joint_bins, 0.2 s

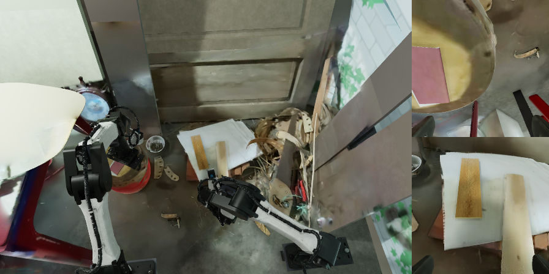R joints 55 169 70 53 41 30, 342 -10 161, 84 6 -54, 11 -99 5, 93. L joints 2 141 99 -59 -2 32, 401 325 313, -19 3 -98, -50 -86 7, 92. Camera 14 31 1307, 43 -3 -90, -10 -99 -2

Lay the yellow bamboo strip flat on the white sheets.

128 128 128 128 129 128 254 128 128 128 128 128 128 255
